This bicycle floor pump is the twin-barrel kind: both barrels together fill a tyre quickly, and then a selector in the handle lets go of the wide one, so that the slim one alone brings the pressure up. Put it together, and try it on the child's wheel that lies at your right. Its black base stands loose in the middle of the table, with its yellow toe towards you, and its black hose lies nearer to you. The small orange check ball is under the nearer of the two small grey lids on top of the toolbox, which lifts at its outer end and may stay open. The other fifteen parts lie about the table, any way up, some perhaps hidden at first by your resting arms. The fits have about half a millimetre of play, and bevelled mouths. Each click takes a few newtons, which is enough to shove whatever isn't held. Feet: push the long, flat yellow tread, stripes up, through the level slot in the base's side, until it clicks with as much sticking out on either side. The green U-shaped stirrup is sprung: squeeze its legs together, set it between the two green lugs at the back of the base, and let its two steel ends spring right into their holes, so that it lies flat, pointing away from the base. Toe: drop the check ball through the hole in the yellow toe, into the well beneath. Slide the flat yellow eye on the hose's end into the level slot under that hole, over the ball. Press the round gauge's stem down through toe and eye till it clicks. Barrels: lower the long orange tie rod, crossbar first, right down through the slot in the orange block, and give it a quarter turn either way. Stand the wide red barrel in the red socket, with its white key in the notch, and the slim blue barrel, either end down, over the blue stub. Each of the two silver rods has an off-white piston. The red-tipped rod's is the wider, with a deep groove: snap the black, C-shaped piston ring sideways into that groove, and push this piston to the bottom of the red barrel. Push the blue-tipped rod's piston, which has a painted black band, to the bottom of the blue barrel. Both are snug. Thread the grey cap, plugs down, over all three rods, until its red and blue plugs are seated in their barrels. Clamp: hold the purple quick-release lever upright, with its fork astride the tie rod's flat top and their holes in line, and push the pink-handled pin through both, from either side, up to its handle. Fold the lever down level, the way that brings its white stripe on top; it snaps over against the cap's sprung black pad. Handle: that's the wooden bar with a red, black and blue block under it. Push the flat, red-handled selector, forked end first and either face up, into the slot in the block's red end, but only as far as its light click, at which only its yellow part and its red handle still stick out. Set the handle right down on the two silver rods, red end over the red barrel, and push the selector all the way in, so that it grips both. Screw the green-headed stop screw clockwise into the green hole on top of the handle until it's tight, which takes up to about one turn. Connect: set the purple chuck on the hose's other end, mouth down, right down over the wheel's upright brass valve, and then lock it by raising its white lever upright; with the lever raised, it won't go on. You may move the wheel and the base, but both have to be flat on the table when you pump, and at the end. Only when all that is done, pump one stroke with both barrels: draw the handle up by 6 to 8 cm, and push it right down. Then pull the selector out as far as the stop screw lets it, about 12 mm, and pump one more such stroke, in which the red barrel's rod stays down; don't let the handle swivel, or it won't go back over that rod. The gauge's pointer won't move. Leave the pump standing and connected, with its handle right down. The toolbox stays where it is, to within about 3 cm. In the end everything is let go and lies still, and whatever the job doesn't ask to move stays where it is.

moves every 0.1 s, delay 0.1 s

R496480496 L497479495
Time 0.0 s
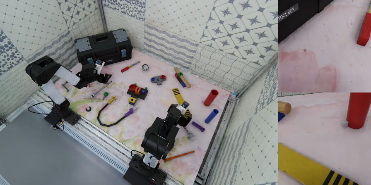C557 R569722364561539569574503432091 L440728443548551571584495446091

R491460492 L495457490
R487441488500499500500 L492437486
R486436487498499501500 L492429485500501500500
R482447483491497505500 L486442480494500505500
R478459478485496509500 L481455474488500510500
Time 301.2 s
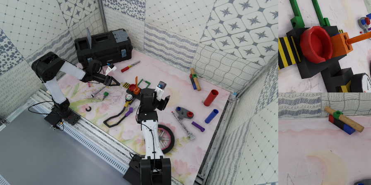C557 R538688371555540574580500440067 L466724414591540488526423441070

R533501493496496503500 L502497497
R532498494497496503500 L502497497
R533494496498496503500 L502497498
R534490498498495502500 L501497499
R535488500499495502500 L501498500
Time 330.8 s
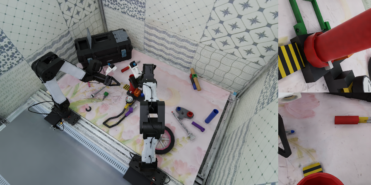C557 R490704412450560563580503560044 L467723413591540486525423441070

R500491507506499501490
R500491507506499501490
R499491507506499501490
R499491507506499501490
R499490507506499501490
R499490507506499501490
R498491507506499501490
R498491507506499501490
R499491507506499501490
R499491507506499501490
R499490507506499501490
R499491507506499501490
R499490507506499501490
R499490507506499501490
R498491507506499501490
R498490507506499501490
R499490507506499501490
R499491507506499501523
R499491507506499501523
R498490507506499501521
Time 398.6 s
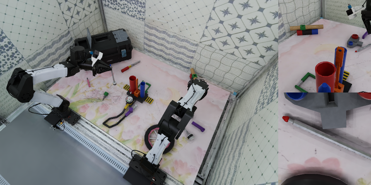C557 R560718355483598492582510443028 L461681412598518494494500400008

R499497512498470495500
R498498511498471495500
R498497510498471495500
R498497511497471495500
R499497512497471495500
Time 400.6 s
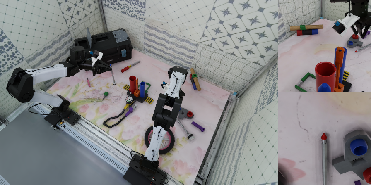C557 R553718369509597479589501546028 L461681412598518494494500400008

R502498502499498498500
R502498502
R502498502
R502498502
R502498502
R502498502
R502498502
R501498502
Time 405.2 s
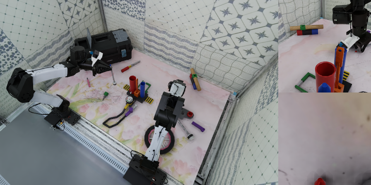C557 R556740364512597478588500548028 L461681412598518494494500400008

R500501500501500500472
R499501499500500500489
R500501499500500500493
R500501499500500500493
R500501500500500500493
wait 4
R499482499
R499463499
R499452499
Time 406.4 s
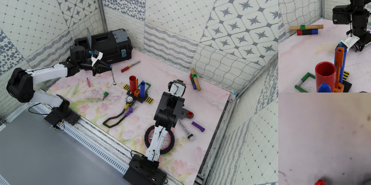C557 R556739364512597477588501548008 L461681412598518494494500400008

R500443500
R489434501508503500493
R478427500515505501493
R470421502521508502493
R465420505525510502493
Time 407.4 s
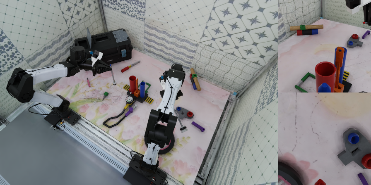C557 R542696367510599513594487533008 L461681412598518494494500400008

R465422509529513504493
R466422508530513504493
R466422508529513504493
R467422507530513504493
R469421507530514504493
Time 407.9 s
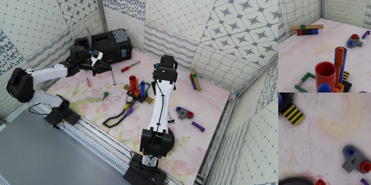C557 R528672371510591541597482517008 L461681412598518494494500400008

R472420505530514504493
R474419505531515503493
R475419504531515503493
R476419503531516504493
R478423506532517504493
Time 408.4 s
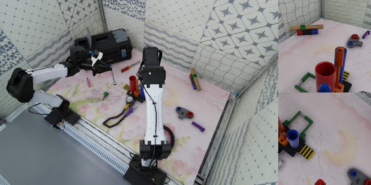C557 R514648374514575565598481501008 L461681412598518494494500400008

R479430510532517504493
R479448520530518504493
R479456529531518504493
R488462525527515505493
R489472528527515505493
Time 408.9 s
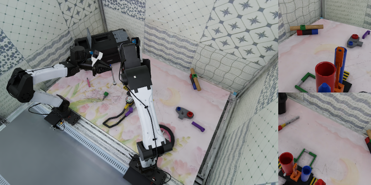C557 R502635379522556580597482485008 L461681412598518494494500400008

R489478532527514505493
R484482533527512505493
R483481534528511506493
R484480535529511507493
R483485537528511507493
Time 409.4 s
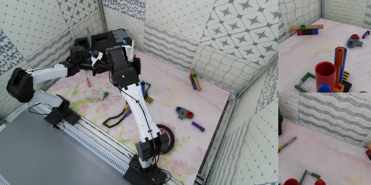C557 R495641391532543585595484473008 L461681412598518494494500400008

R482489537527510507493
R483489535527510507493
R486486531526509507493
R491478522523507507493
R498477516520506507493
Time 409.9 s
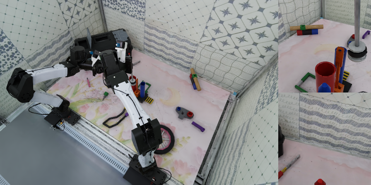C557 R488651404539530587592488463008 L461681412598518494494500400008

R504477511518505507493
R507482509515504506493
R507485508513503505493
R507485507511503505493
R506485506510502504493
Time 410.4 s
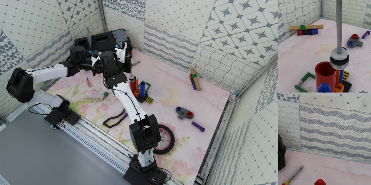C557 R489653407540524588591492460008 L461681412598518494494500400008

R505484506510502504493
R505486505510501504493
R505487506509501504493
R504486505509500505493
R502483504509500505493
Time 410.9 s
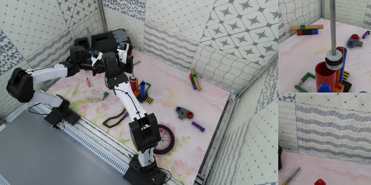C557 R491655409542524588591492459008 L461681412598518494494500400008

R500481502509500505493
R499480502509500504493
R499481502509500504493
R499481502509500504493
R499481502509500504493
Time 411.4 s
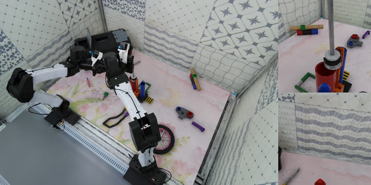C557 R491655409542523588591493459008 L461681412598518494494500400008

R500482501509500504493
R500482501508500504493
R500482501508500504493
R500480501508500505493
R500480501508500504493
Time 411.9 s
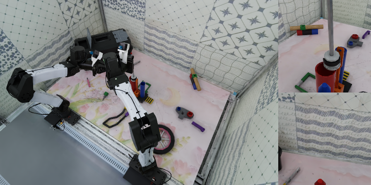C557 R491655409542523588591493459008 L461681412598518494494500400008

R499480501508500504493
R499480501508500504493
R500480501508500504493
R500480501508500504493
R500480501508500505493
R499480501508500504493
R499480501508500504493
R500480501508500504493
R500480501508500504493
R500480501508500504493
R500480501508500504493
R500480501508500504493
R499480501508500504493
R499481501508500504493
R500482500507500504493
R500484500506500503493
R500485500506500503493
R500485499506500503493
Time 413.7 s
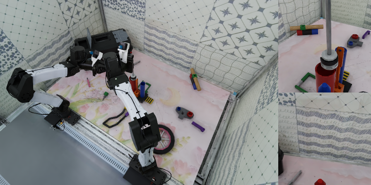C557 R491654410542521588591495459008 L461681412598518494494500400008

R500486499505500503493
R501487499505500503493
R501487499505500503493
R501487499504500503493
R500490499505500503493
R500493499505500503493
R501496499505500503493
R501499498504500502493
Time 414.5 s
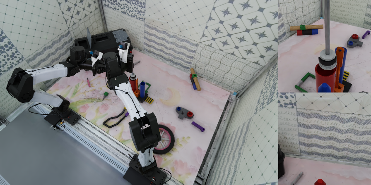C557 R491654410541520589591496459008 L461681412598518494494500400008

R501496498504500502493
R501491498505500503493
R501490498505500503493
R501490498504500503493
R501490497504500502493
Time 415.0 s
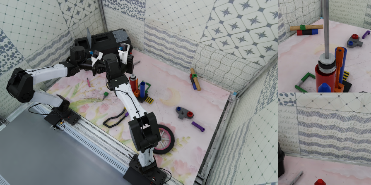C557 R491656410541520589591496459008 L461681412598518494494500400008

R501490497504500502493
R501490497504500502493
R502490497504500502493
R502490497504500502493
R501490497504500502493
R502489497504500502493
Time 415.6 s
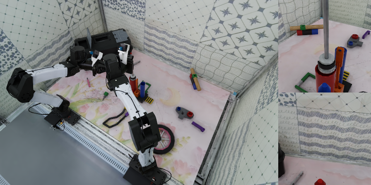C557 R491656410541520589591496459008 L461681412598518494494500400008

R501489497504500502493
R501489497504500502493
R501489497504500502493
R502489497504500502493
R502489497504500502493
R502490497503500502493
R501490497503500502493
R502490497503500502493
R502490497503500502493
R501490497503500502493
R502490497503500502493
R502490497503500502493
R502489497503500502493
R501490497503500502493
R501492497503500502493
R501495497503500502493
R501498497503500502493
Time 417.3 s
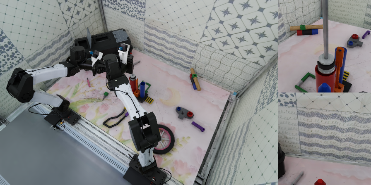C557 R491656410541520589591497459008 L461681412598518494494500400008

R501500497503500502493
R500499497504500502493
R501498497504500502493
R501498497504500502493
R502499497504501502493
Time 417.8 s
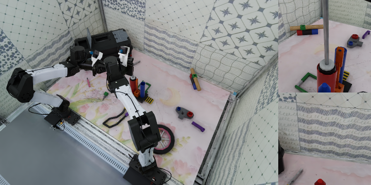C557 R491660410541520589591496459008 L461681412598518494494500400008

R501500497504500502493
R502503497503501502493
R503505497
R503504497
R503503497
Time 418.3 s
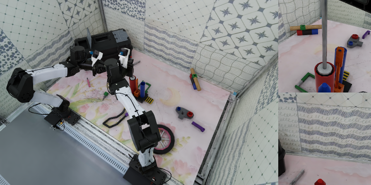C557 R491662410541518589591499459008 L461681412598518494494500400008

R502505497
R502505497
R502505497
R502504497
R502500498
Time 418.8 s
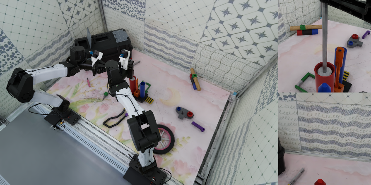C557 R491665410541518589591499458008 L461681412598518494494500400008

R501500498
R502499498
R501499498
R502499498
R501499498
R501499498
R501499498
R502499498
R502499498
R502499498
R501499498
R501499498
R501499498
R501499498
R502499498
R501499498
R502499498
R501498498
R501498498
R501498498
R501498498
R502498498
R501498498
R501509498499500500493
R500520499499500499493
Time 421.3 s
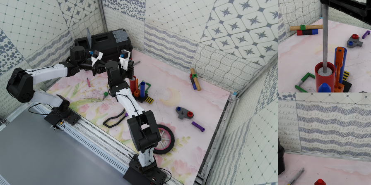C557 R491666410541518589591499458008 L461681412598518494494500400008

R500529499
R499533500498500498493
R499533502
R499537503
R499542504497500498493
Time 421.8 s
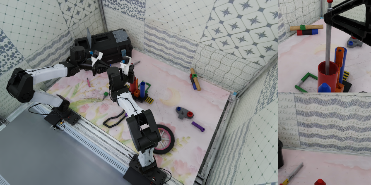C557 R491675408541517589591500458008 L461681412598518494494500400008

R499544504497500498493
R499542504496500497493
R499539503495500497493
R499530502495499497493
R499527501494499496493
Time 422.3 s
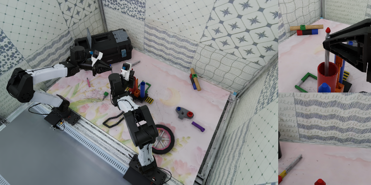C557 R492686409541517589591501458008 L461681412598518494494500400008

R499527501493499496493
R499530501491499495493
R499529501491499495493
R499530500491499495493
R499531499490499495493
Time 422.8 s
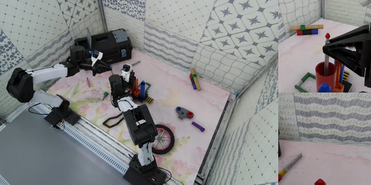C557 R492688409541517589591501458008 L461681412598518494494500400008

R499533499490499494493
R499534499489499494493
R500534498489499494493
R500531498489499494493
R500528498490499494493
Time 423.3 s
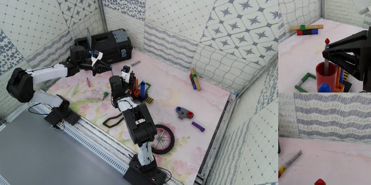C557 R491691409541518589591500458008 L461681412598518494494500400008

R500527499490499494493
R500526499490499494493
R500526499490499494493
R500527499490499494493
R499526498490499494493
R500526498490499494493
R500526499490499494493
R500526499490499494493
R500527498490499494493
R500527498490499494493
R499527499490499494493
R499526499490499494493
R500526499490499494493
R500526499490499494493
R500526498490499494493
R499526498490499494493
R500527499490499494493
R500527499490499494493
R500526499490499494493
R499526499490499494493
R500526499490499494493
R500527499490499494493
R500527499490499494493
R500513499495500497493
R501499500500500500493
R501499500500500500520
R501500500500500500520
R501500500500500500516
hold
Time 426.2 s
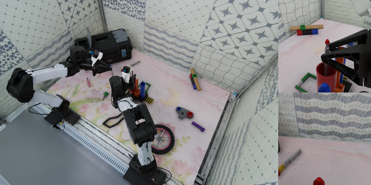C557 R492691409541518589591500458026 L461681412598518494494500400008

R500498501
R500498501
R500498501
R500498501
R500498501
R500498501
R500498501
R500498501
R500498501
R499498501
R499498501
R499498501
R499498501
R499498501
R499498501
R499498501
R499498501
R499498501
R499498501
R499498501
R499498501
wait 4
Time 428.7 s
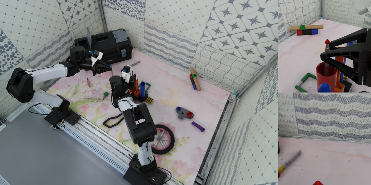C557 R492690409541518589591500458026 L461681412598518494494500400008

hold
R495499490 L505487494500494500493
R490498481 L509473489500489500493
R489497475 L511464486500485500493
R490498465499499499500 L510458490499481500493
R495501461498499499500 L509459497497477501493
R500504461497499499500 L508466500495476502493
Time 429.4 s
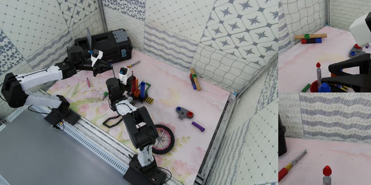C557 R487687402538517591592502461026 L465667404599516506505503400008

R509506460497496499500 L507469501495475502493
R517510458496492498500 L505470503495474502493
R522513457496489498500 L504469503496474502493
R520511464497484498500 L504464503497472502493
R519510471497482498500 L504463503497471502493
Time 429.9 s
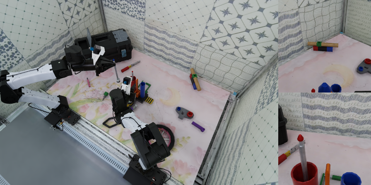C557 R494687385530518594595502469026 L470652397595516525525501403008

R513511478497481498500 L504469505497472502493
R509512484496478497500 L505473506497471503493
R508515487495475497500 L506474506498469503493
R504518490494478496500 L505478505498473502493
R502520491494474497500 L509481504499471502493
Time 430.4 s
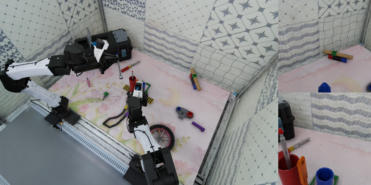C557 R505686379513517598599502486026 L477638391587517547548500412008

R501521493493471497500 L513484503499469502493
R504522494493470497500 L523494502499469501493
R500520494494470497500 L528507502499471501493
R491518494494471498500 L522516506500474502493
R490517496495472499500 L521519506500478501493
